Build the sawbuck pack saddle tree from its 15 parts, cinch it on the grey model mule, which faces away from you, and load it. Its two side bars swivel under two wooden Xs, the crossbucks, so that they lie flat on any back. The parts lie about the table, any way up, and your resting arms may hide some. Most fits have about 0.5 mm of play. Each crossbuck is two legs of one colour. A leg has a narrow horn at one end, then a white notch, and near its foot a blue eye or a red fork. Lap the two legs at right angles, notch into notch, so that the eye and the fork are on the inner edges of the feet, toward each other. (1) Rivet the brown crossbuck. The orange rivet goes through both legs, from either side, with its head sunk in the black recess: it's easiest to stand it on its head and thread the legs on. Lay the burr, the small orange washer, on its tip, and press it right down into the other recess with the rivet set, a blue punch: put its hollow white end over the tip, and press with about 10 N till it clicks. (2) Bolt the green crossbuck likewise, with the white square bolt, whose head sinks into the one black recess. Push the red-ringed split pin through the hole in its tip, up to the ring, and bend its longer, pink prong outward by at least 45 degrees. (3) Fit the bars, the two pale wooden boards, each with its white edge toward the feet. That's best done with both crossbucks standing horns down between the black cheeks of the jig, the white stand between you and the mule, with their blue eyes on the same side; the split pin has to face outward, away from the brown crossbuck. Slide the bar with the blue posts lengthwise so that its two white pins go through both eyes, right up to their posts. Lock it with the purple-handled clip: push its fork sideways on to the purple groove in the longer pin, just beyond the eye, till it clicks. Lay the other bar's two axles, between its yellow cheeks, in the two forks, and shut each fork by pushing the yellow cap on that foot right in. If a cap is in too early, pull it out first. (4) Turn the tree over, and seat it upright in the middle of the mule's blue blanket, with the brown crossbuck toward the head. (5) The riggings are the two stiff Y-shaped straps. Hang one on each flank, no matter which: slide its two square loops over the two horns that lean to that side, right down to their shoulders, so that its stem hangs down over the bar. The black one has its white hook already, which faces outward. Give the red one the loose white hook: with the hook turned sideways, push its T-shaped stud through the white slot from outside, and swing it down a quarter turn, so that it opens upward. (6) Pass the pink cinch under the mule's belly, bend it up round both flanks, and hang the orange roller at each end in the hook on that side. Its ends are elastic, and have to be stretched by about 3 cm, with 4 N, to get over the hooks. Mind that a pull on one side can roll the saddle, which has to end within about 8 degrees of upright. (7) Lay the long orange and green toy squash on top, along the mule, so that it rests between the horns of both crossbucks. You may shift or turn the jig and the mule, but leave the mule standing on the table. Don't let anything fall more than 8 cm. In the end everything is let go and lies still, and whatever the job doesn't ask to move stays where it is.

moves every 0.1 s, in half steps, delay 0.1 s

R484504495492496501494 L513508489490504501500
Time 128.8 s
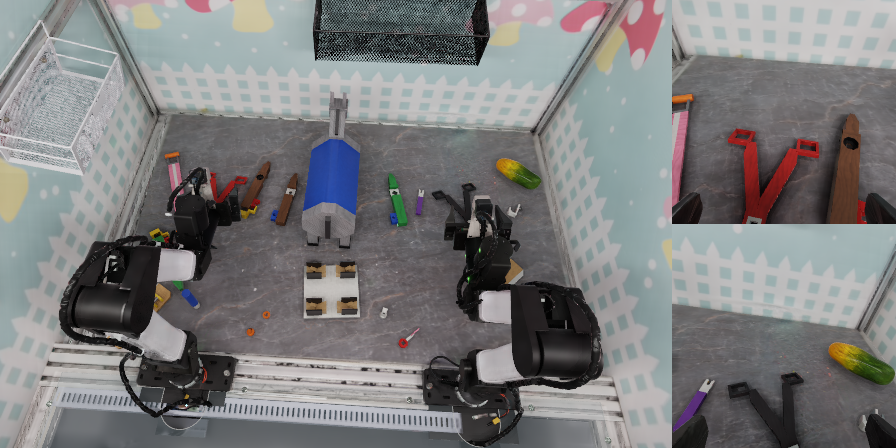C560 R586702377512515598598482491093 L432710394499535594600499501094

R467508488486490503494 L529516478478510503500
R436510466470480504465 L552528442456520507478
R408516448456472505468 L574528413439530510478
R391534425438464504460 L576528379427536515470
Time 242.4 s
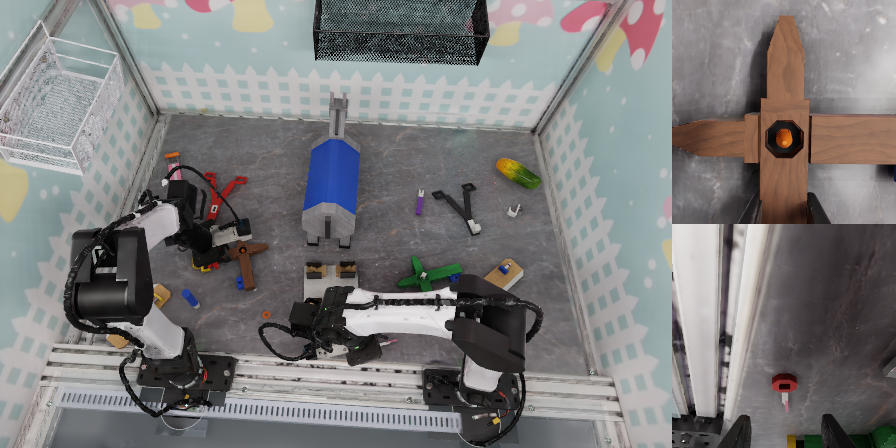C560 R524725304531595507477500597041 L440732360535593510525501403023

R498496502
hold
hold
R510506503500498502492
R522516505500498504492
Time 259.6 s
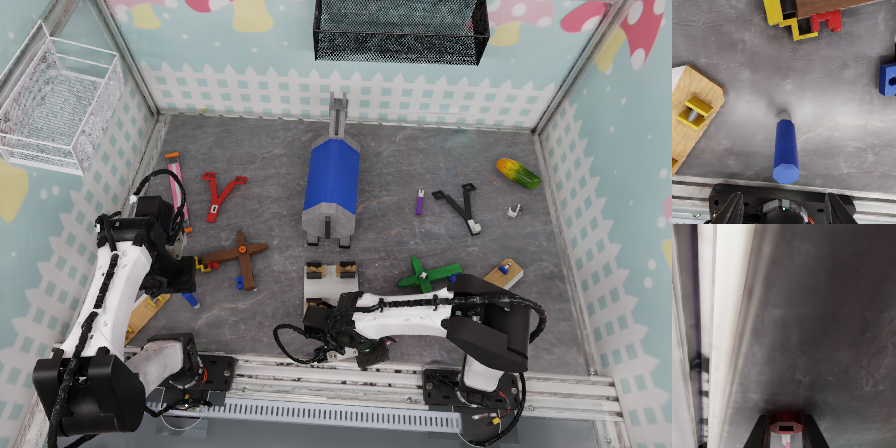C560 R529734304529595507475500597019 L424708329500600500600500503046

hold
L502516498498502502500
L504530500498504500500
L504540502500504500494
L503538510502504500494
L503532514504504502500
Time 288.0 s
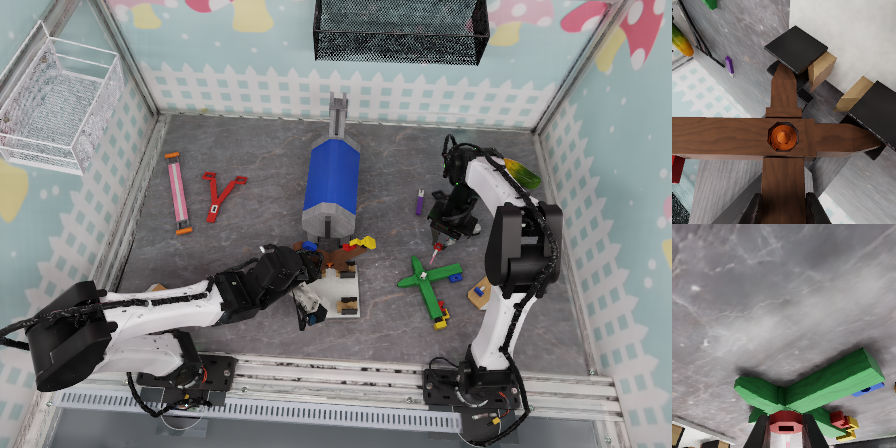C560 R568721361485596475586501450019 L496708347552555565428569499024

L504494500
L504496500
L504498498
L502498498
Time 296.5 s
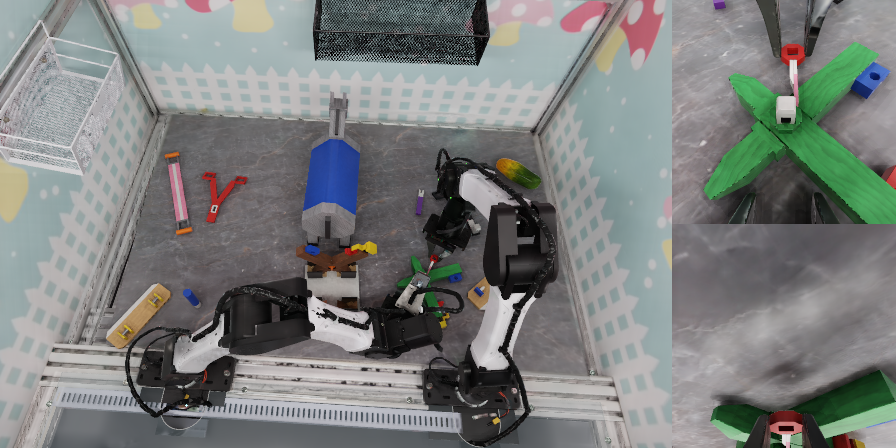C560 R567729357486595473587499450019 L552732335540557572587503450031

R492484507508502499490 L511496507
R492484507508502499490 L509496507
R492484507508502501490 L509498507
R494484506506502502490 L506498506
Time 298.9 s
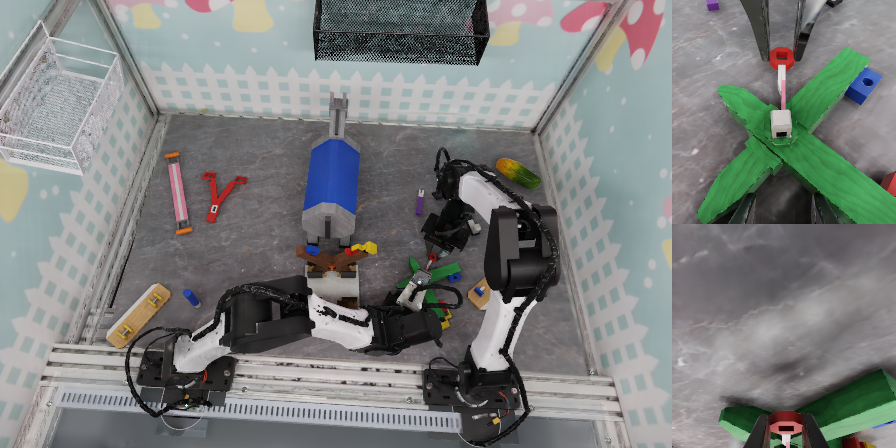C560 R565729358485596477586501449019 L553731336542557571586500449031

R488516477
R490516477494498498490
R490516477492498499490
R492516476492500501490
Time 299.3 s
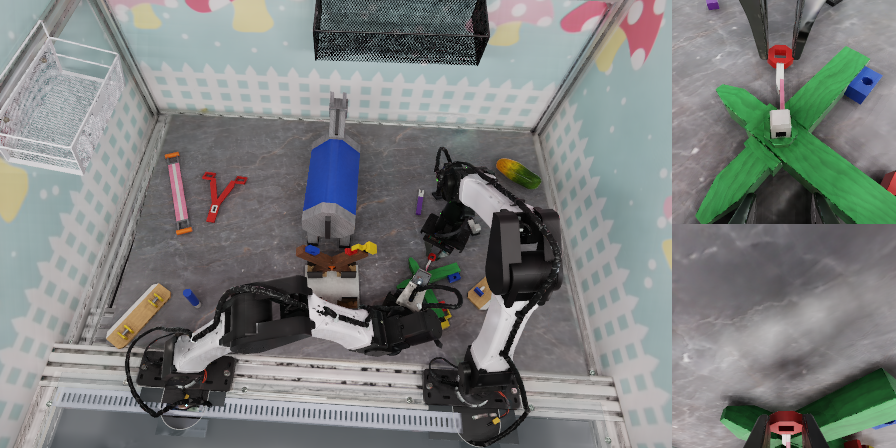C560 R565729358485597480586503449019 L553732336542557571586501449031

R500500500500500500490
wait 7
R500498502
R500496504498498500490
R498492506494492500490
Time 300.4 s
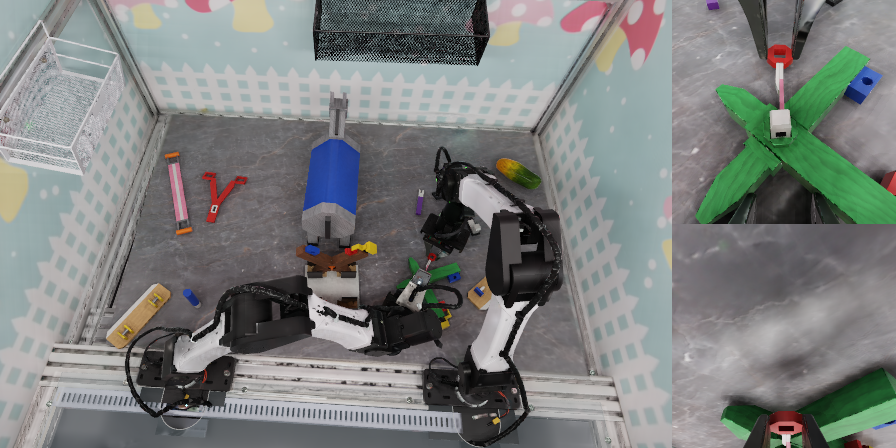C560 R565728358485597480586503450019 L553732336542557571586501449031

R496492506492488501490
R494498502490484501490
R494504494488484501490
R495506488490488501490
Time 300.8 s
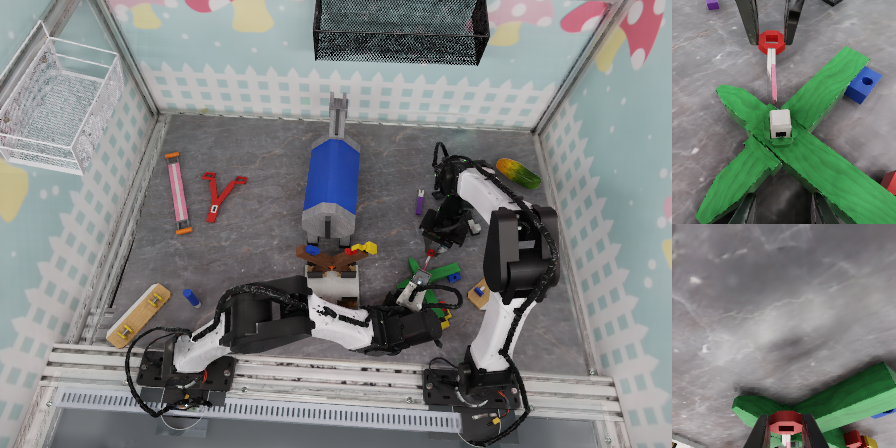C560 R564726359486596478588502453019 L553732336542557571586501449031

R497508490494492500490
R499508492496494500490
R502508496
R502508496
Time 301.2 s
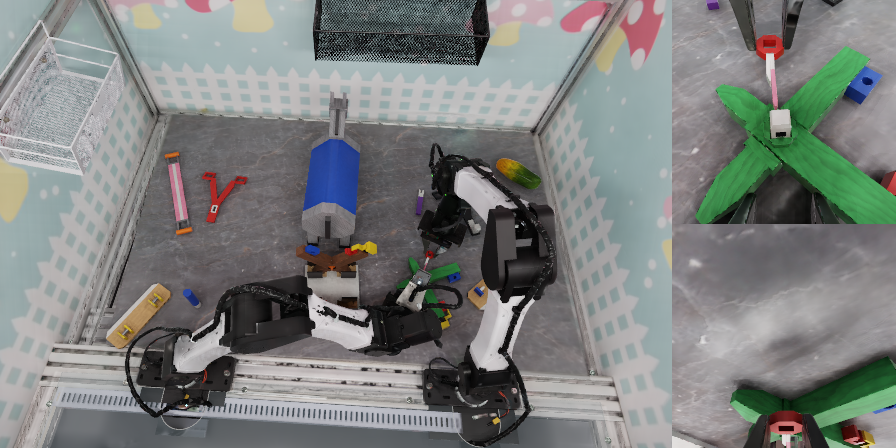C560 R563726358486596475589501455019 L553732336542557571586501449031

R502508496
R502508496
R502508496
R502508498
R502506498
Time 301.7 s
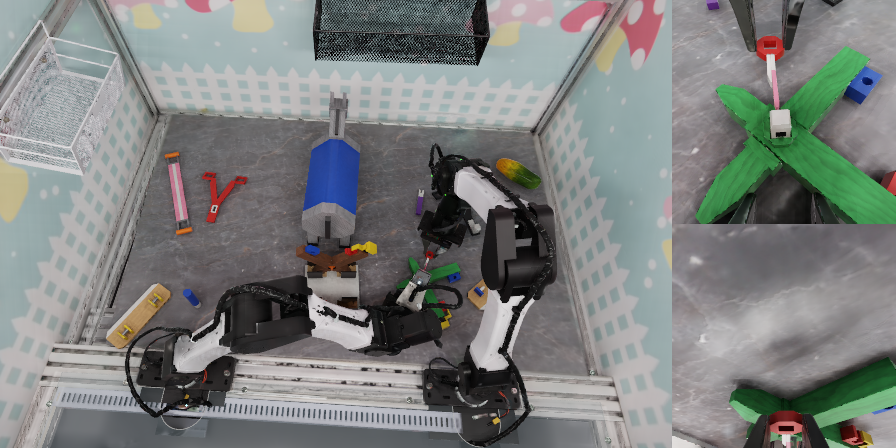C560 R563726358486596475590502457019 L553732336542557571586501449031

R502504498
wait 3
R502500496
R502500494
R501502492500502500490
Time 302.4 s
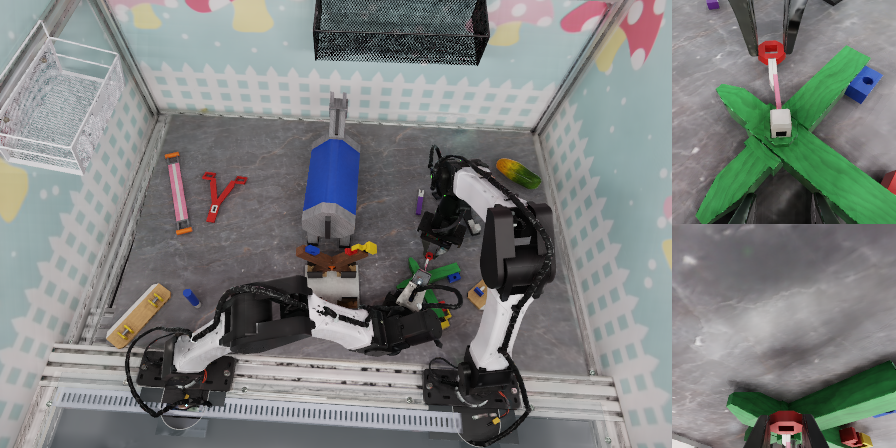C560 R563727357486595473590501457019 L553732336542557571586501449031

R500504494
R500504494
R500502500
hold
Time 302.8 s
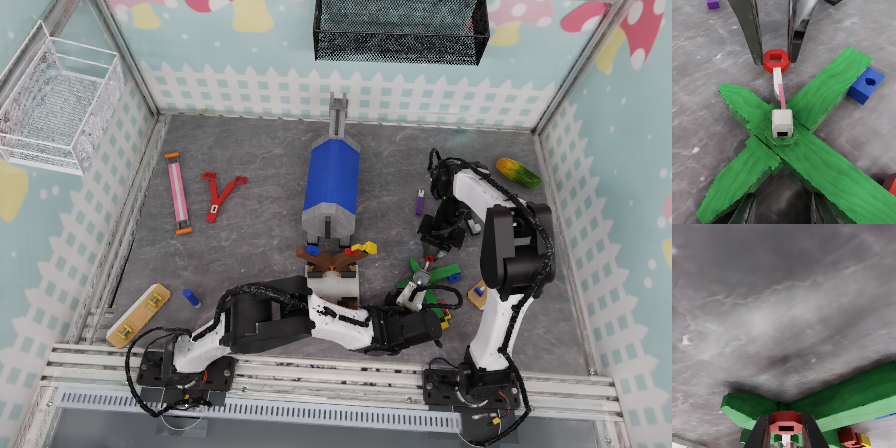C560 R563728356486595472590500457019 L553732336542557571586501449031

R500500500500500500490
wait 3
R502498496502504500490
R501498492504506500490
R499498486504506500490
R497498484504506498490
R497498488
R497498486
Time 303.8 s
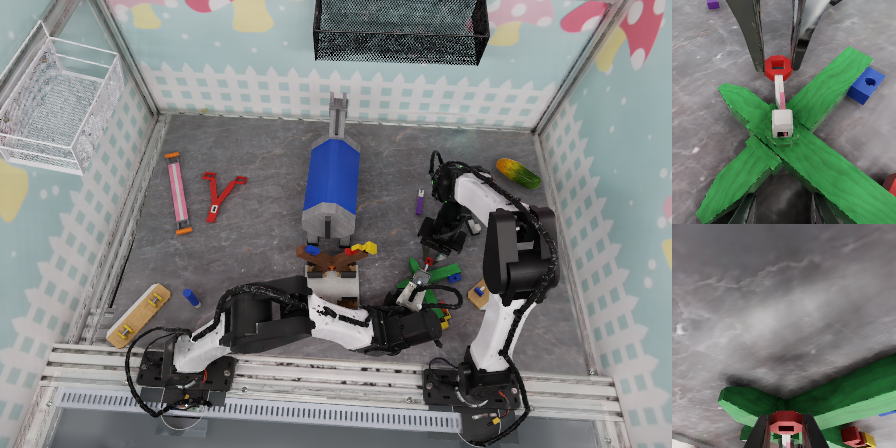C560 R562728354484595474589502455019 L553732336542557571586501449031

R495498484
R495498484
R495498484
R495498484
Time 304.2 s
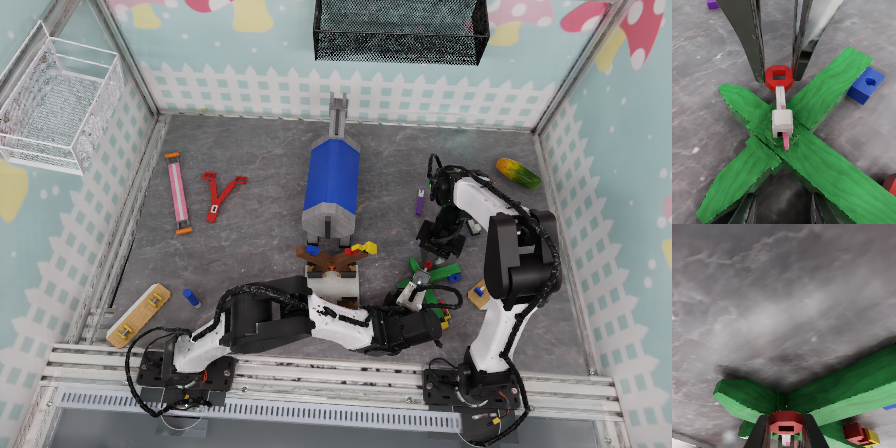C560 R561728352485595474589502455019 L553732336542557571586501449031

R495498486
R495498484
R493498482
R495498484
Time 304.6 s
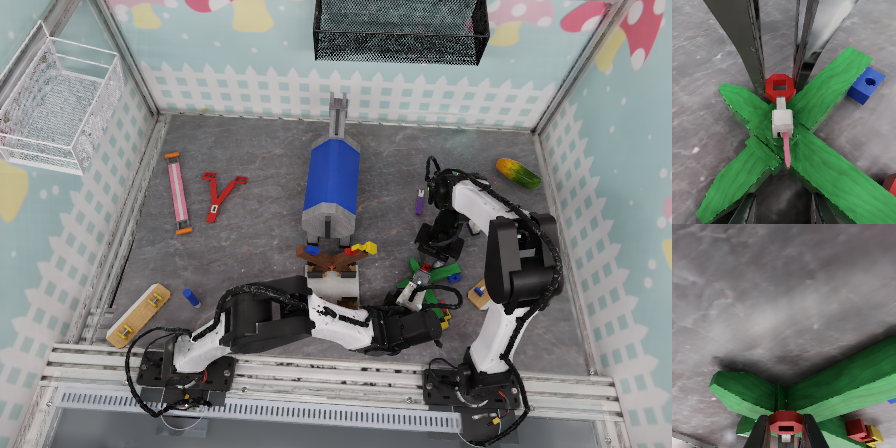C560 R560728350485595474589502455019 L553732336542557571586501449031

R493498482
R493498482
R493498484
R493498482
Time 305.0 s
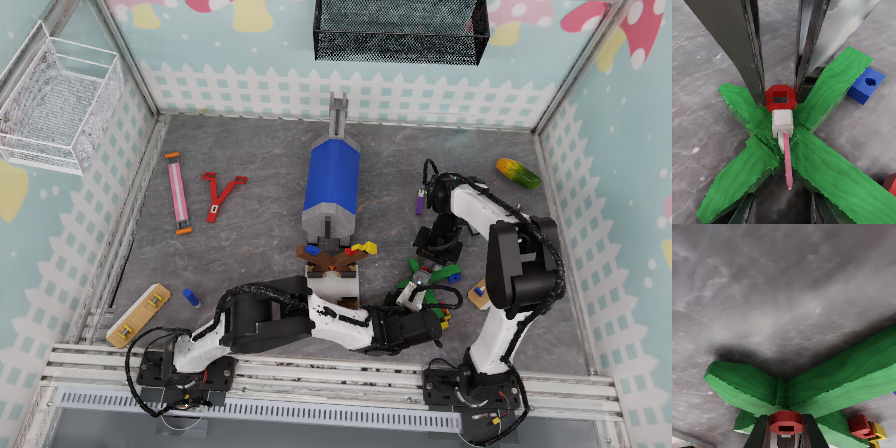C560 R559728348485596475589502455019 L553732336542557571586501449031

R493498482
R493498482
R495498484
R495500484494500500490
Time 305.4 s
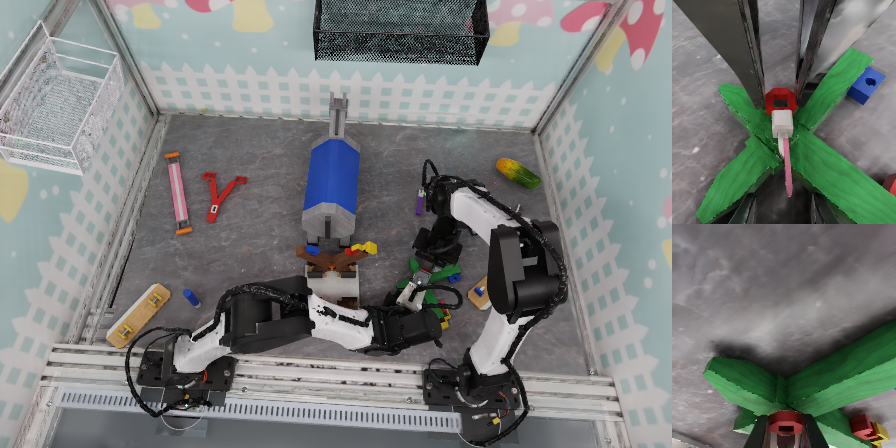C560 R559728347486596477589502455019 L553732336542557571586501449031

R495500484494500500490
R495500484494500500490
R495500484494500500490
R495500484494500500490
R495500484494500500490
R495500488 L500492498
R497500490496500500490 L498486494
R498500494498500500490 L497470488506498498507
R500500498500500500490 L497456482512494495507
L501444484519490489518
L509438485525488484514
